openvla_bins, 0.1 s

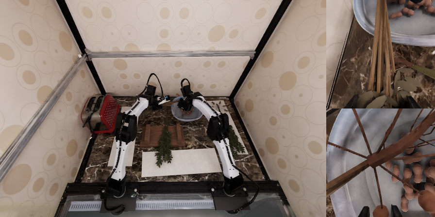R 145 -9 1059, -19 24 95, 91 41 8, 26. L -18 -29 1041, 47 14 87, 24 93 -27, 52. Camera 896, 0 -64 -77

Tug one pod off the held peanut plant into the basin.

128 128 128 128 127 129 53 128 128 128 128 128 128 33
